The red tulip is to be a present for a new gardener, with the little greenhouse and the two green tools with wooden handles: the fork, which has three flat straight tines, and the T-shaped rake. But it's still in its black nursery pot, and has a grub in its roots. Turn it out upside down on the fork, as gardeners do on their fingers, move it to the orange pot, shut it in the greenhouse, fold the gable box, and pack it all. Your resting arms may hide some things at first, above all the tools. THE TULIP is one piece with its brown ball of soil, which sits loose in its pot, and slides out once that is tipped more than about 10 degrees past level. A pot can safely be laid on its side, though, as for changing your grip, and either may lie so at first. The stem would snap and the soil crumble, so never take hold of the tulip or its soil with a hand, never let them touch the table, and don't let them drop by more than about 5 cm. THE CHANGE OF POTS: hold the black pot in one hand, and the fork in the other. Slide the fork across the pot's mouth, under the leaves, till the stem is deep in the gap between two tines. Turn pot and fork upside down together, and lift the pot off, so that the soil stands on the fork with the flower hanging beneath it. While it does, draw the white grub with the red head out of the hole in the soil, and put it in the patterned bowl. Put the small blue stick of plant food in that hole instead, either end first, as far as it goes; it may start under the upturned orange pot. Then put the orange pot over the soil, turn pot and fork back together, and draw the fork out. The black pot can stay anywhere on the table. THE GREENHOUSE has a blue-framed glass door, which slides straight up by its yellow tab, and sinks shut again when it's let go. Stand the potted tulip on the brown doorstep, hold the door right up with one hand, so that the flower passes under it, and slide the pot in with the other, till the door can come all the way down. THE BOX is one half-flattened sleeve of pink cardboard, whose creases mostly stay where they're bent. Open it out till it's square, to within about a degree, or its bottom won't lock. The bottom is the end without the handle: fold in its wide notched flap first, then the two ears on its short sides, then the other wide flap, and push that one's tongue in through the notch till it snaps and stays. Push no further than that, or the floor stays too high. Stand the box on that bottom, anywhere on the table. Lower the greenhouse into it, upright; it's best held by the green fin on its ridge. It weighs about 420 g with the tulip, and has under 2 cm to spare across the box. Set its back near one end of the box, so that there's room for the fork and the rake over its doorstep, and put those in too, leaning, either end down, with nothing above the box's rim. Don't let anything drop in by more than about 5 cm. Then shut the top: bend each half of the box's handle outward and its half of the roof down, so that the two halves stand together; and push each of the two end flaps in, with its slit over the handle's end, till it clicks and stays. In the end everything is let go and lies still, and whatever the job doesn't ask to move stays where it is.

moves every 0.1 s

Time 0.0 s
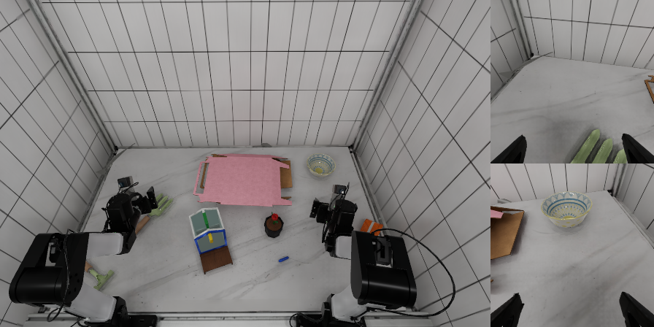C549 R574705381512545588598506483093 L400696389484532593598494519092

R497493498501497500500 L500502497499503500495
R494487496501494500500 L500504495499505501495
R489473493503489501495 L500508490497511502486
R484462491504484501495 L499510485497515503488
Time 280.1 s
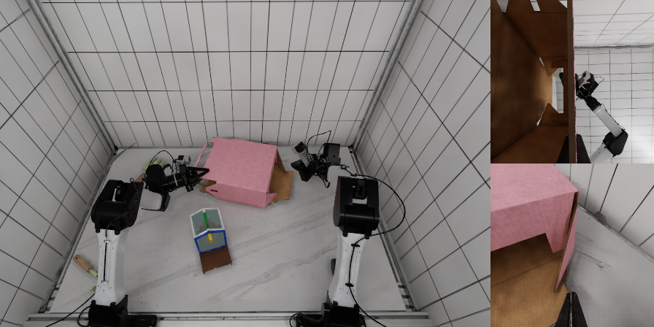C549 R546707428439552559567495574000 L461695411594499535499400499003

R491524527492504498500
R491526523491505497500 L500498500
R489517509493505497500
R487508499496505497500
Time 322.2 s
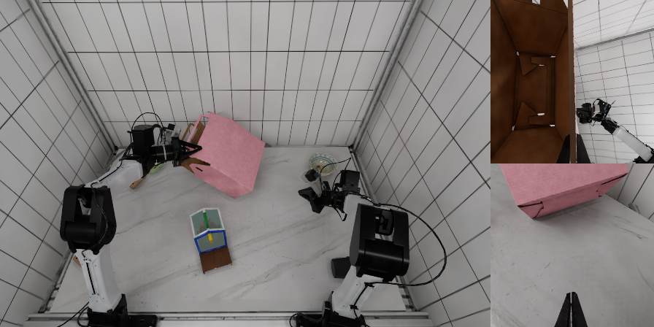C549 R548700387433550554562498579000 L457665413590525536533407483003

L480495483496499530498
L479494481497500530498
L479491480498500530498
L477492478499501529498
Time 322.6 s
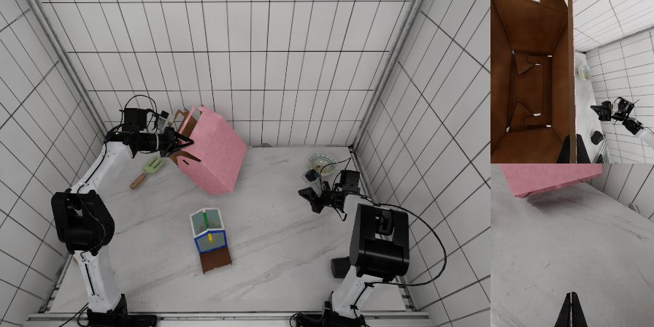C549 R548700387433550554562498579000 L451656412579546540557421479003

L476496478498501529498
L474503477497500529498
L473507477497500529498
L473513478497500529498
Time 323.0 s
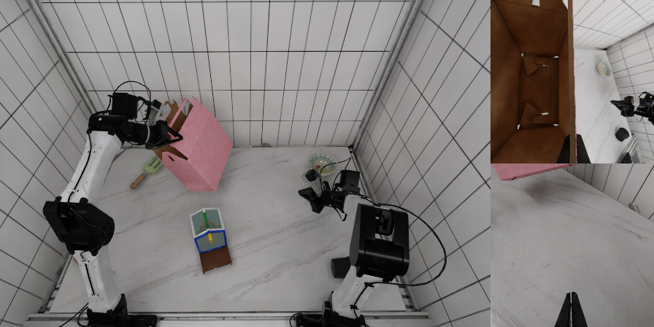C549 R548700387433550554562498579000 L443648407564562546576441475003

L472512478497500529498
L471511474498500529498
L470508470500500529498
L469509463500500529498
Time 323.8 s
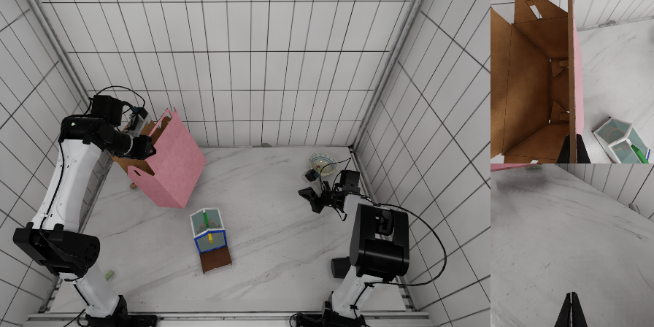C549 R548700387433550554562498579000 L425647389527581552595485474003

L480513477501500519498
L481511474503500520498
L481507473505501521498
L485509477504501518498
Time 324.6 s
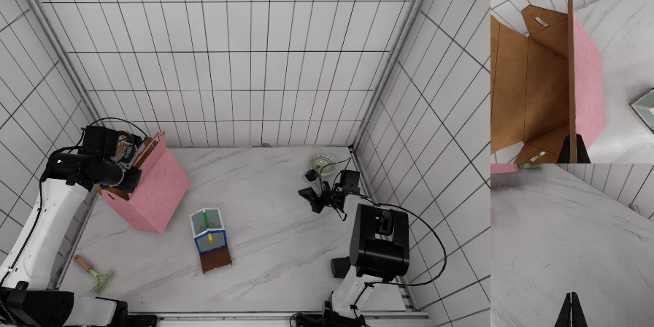C549 R548700387433550554562498579000 L415650368499581558593522472003

L486512477507498523498
L494518479507498525498
L499518484507497526498
L506518495509496526498
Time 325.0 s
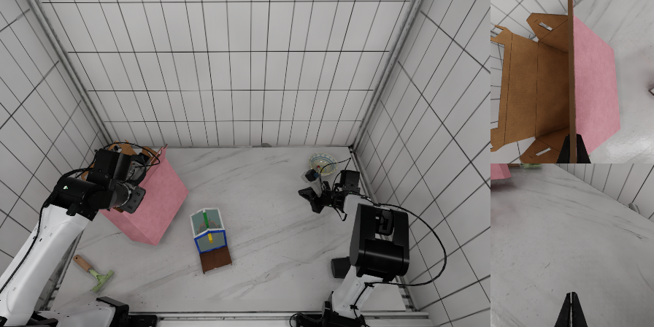C549 R548700387433550554562498579000 L417655359485576563585543469003

L510520501509494526498
L512520501510492526498
L512519500510491526498
L511519499511490527498
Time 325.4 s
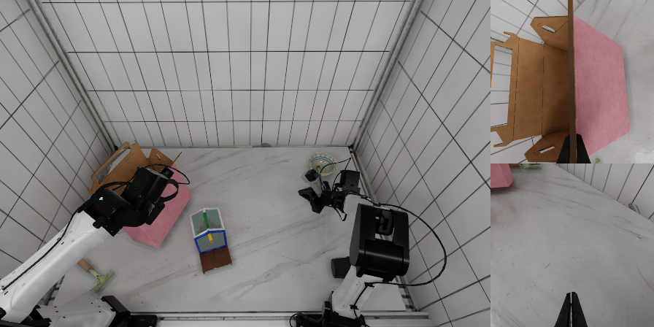C549 R548700387433550554562498579000 L425660357471566570573563471003

L511520498511490528498
L509520497511491528498
L505518495510491527498
L499514494509492524498
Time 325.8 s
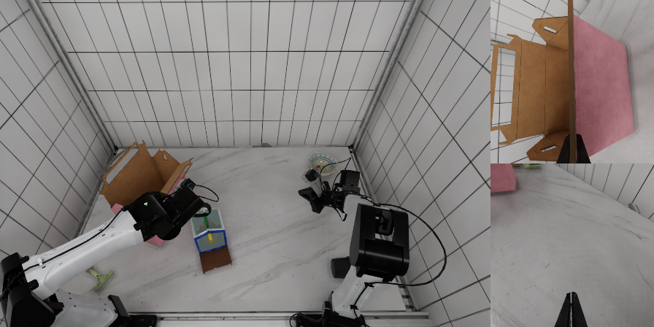C549 R548700387433550554562498579000 L433667357457553573560577479003

L496511494507493523498
L494509493506495522498
L495509493505496521498
L495507494504498519498
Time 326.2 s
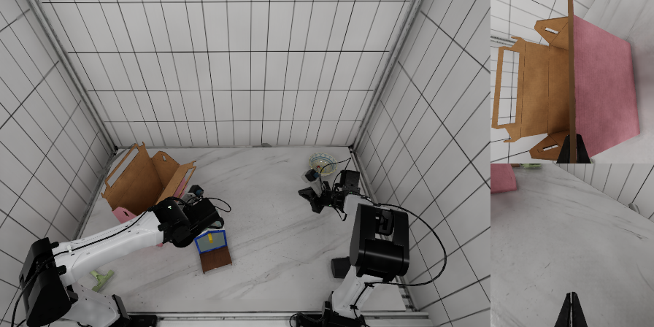C549 R548700387433550554562498579000 L436670356449544574552584485003

L495505494504498518498
L494504495503499515498
L496505495503499516498
L498506495503499515498
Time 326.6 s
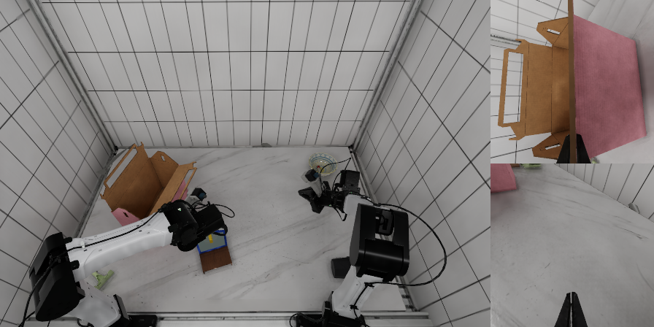C549 R548700387433550554562498579000 L436671356445538575546588489003

L499507495502500516498
L499505496501500513498
L498504496500500509498
L497503496500500507498
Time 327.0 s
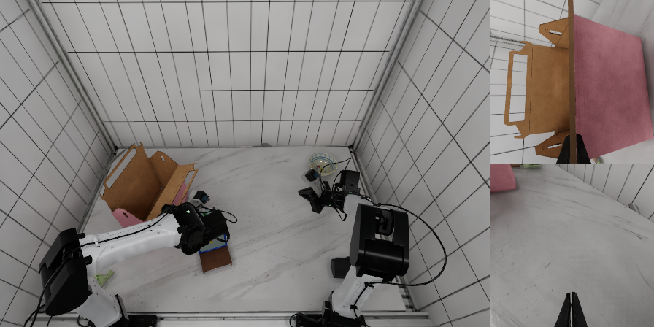C549 R548700387433550554562498579000 L436671356443533575541591491003

L498503496499500507498
L498503497499500508498
L498503497499500508498
L498503497499500508498
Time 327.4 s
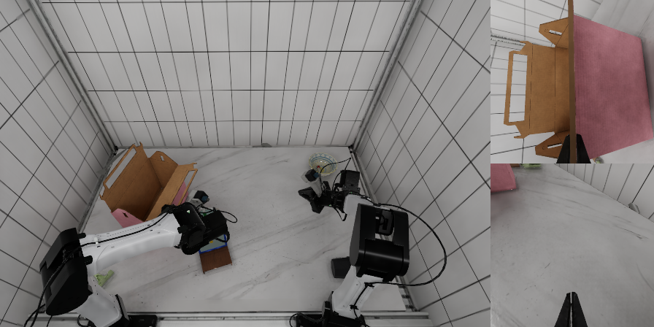C549 R548700387433550554562498579000 L436671355443533575541591491003

L498504497499501508498
L498504497499501508498
L498504497499501508498
L498504497499501508498
L498504497499501508498
L498504497499501508498
L498504497499501508498
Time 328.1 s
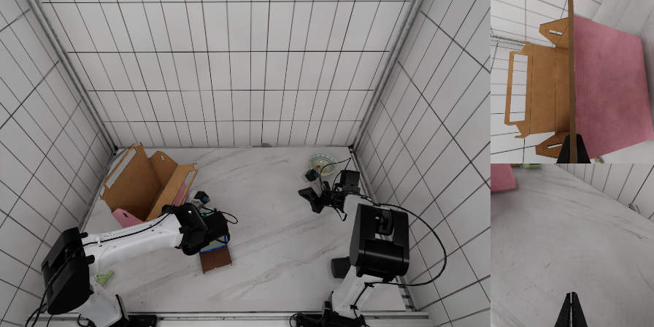C549 R548700387433550554562498579000 L437671355442532575540591492003

L497503497499500507498
L496502497498500505498
L496502497498500504498
L497501498498500503498
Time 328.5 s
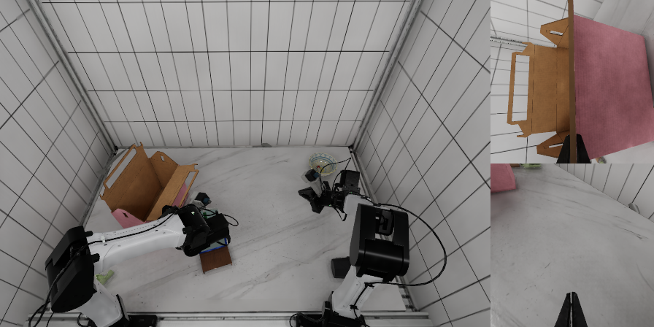C549 R548700387433550554562498579000 L437672355442530575538592492003

L497501498498500503498
L497501498498500503534
L497501498498500503534
L497501498498500503522
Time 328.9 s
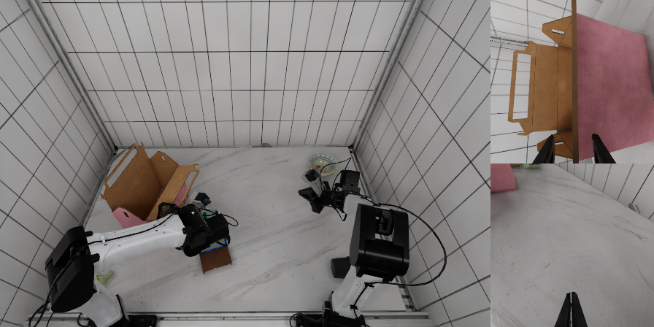C549 R548700387433550554562498579000 L436672355442530575537593492035

L497502498498500503500
L498502499
L499502499
L498501495501503501500
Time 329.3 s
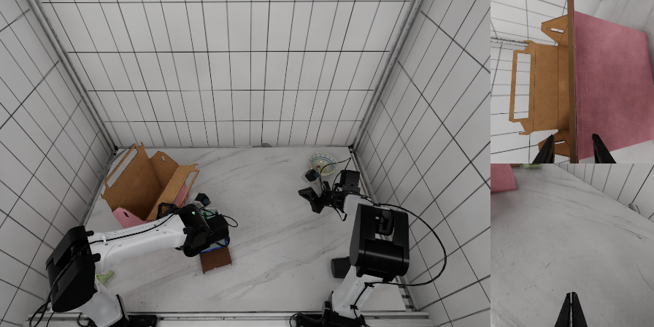C549 R548700387433550554562498579000 L436672355441530575535593490035

L497501491502505500500
L496500483505511499500
L495494478508516496500
L497490475511520493500
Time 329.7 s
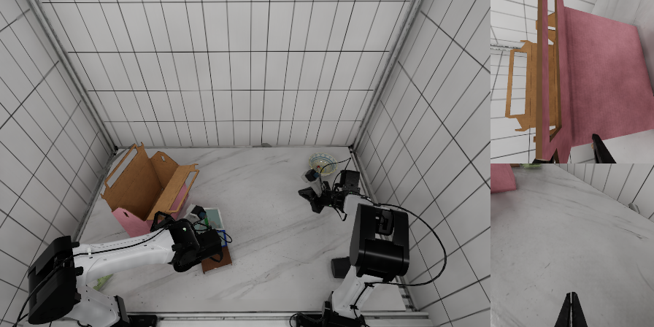C549 R548700387433550554562498579000 L433675348450529582533594487035

L501488476512520491500
L511486481510517487500
L518486484508513484500
L523484487505508479500
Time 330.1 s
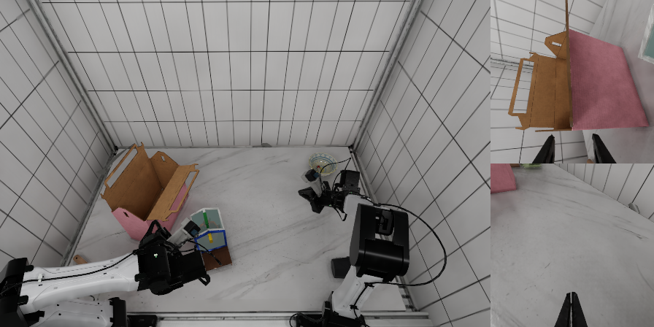C549 R548700387433550554562498579000 L435671340469527591541590487035

L524484487502505476500
L524481486500503471504
L524480483497502469500
L521482480495501469500
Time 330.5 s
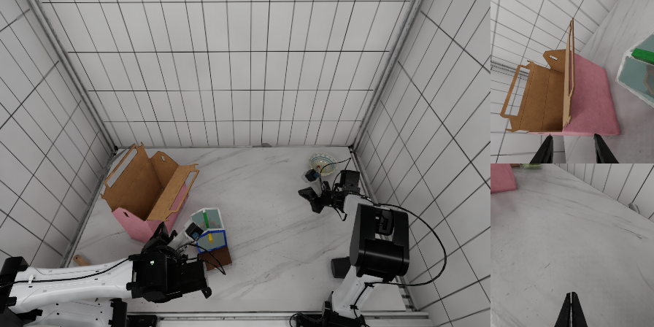C549 R548700387433550554562498579000 L444666335482532593560579484038

L518483478493501469500
L515484477492500470500
L513484476490499470500
L512484477489497471500
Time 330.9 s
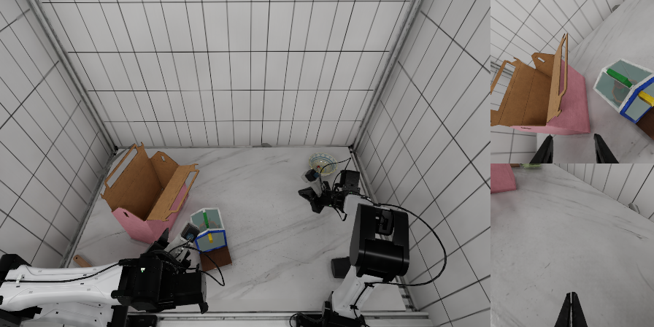C549 R548700387433550554562498579000 L450661328494541591578559478038

L511485479489496472500
L513493489490491474500
L516499499490487477500
L521507511492483480500
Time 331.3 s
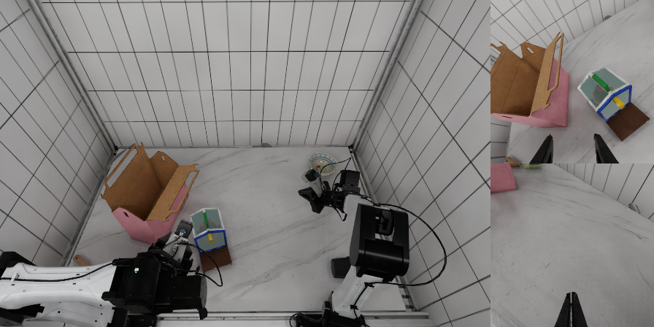C549 R548700387433550554562498579000 L454659325497549587590539480038

L524511521493480480500
L526514528494479479500
L528514531496479477500
L528513534497480477500
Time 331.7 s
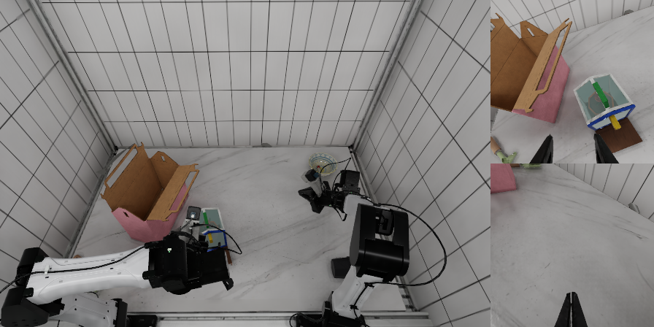C549 R548700387433550554562498579000 L459665334484555582596527501038

L526512534498482478500
L522508528499486481500
L519506524500489483500
L517504520500491485500
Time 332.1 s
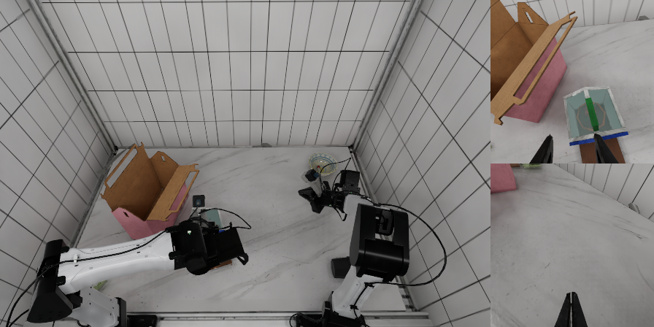C549 R548700387433550554562498579000 L463670342478558578597516516038

L514503520500491486500
L513503518501493488500
L512501515501494489500
L511500512501496490500
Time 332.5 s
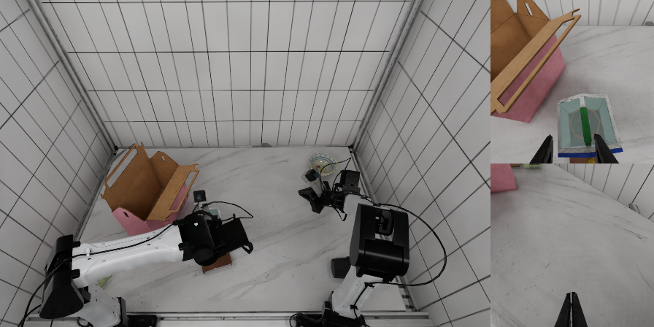C549 R548700387433550554562498579000 L464672346475559577597510523038

L510499511501496491500
L509499512501496491500
L509499512500496492500
L510499513500496492500
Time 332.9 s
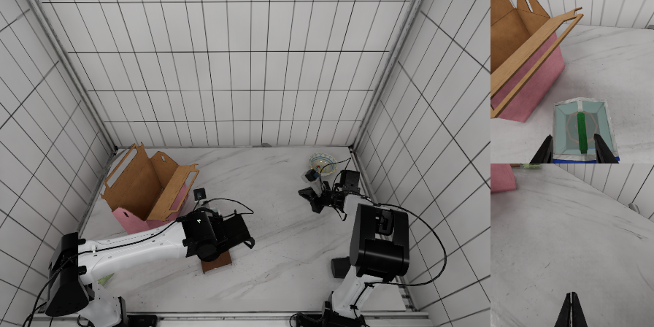C549 R548700387433550554562498579000 L465673349474560576596507527038

L509498510501498492500
L508497508501499493500
L507496506501499494500
L506497505500500495500
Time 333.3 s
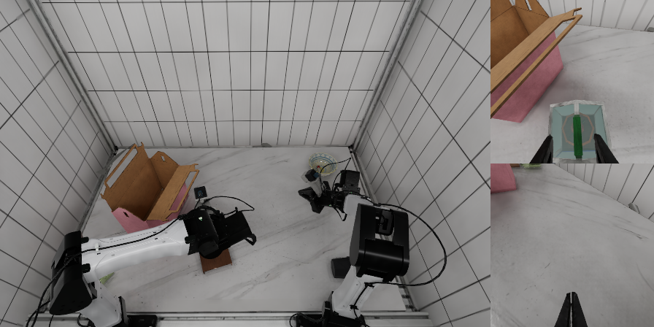C549 R548700387433550554562498579000 L466674350474561575596505529038

L506497504500500495500
L506497504500500495500
L506496504500500495500
L506496504500500495500
L506496505501500495500
L505496505501500495500
L505496505501500495500
L505496504501500496500
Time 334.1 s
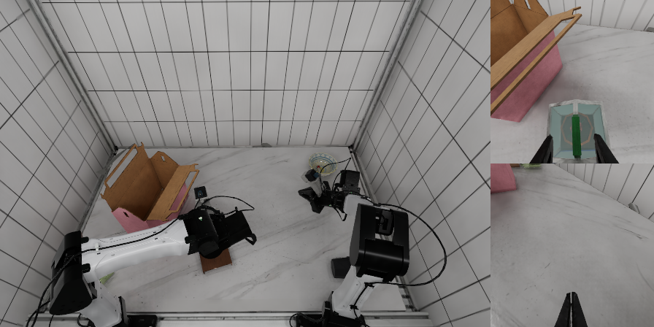C549 R548700387433550554562498579000 L466674350475561575596504529038

L504496504500500496500
L504496504500500496500
L501500505500500496500
L497503505500500495500
L496510509501500495500
L497514510501500494500
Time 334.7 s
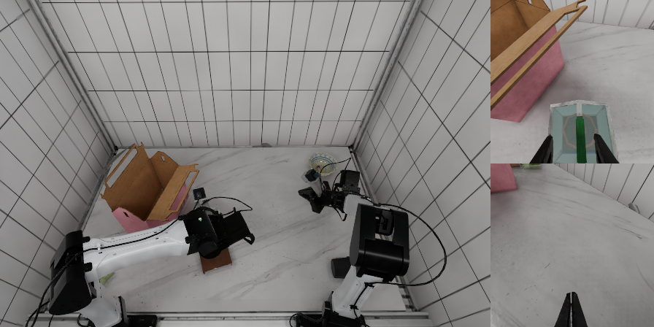C549 R548700387433550554562498579000 L464678351473561575595505530038

L501506510501501493500
L505505509501501493500
L507504508501502494500
L505506507501502495500
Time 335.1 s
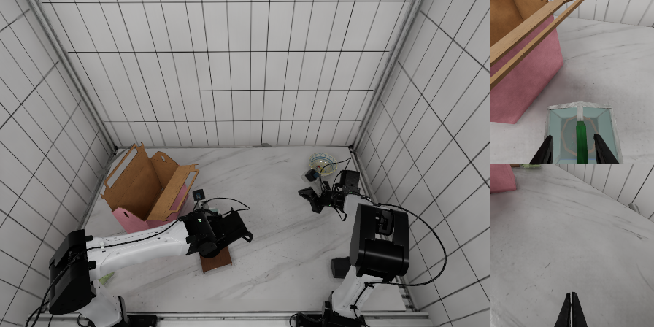C549 R548700387433550554562498579000 L464681352474561575595503530038

L504507507501501496500
L504505506501501496500
L505505506501501496500
L504506506500501497500
